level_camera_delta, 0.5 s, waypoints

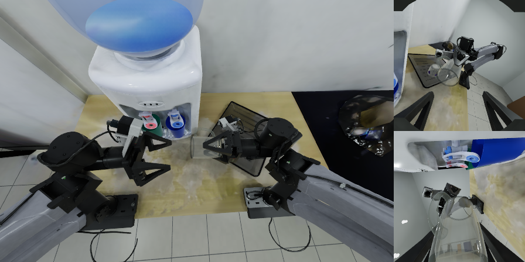R 45 359 107, -99 13 1, 13 99 -8, 63. L -73 330 83, 99 5 10, 11 -50 -86, 92. Camera 563, 3 91 42, 100 -3 0

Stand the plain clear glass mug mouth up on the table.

R494475481508494514482 L513502497501504495500
